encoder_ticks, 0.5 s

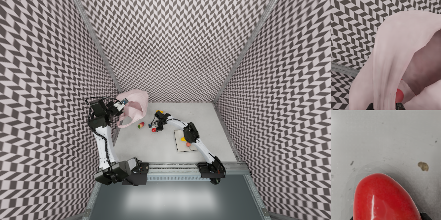R joints 48 150 132 -51 -21 -58, 347 168 23, -5 50 -87, 95 30 11, 51. L joints 26 71 86 -40 34 67, 352 378 413, 93 -17 -34, -37 -56 -74, 18. Camera -107 66 900, 63 0 -78, 0 -100 0
2589,3759,3554,1463,1810,1386,51,2347,2854,3030,1593,2429,2806,18

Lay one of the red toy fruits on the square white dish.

2518,3527,3406,1355,1811,1279,9,2347,2854,3030,1593,2429,2806,0
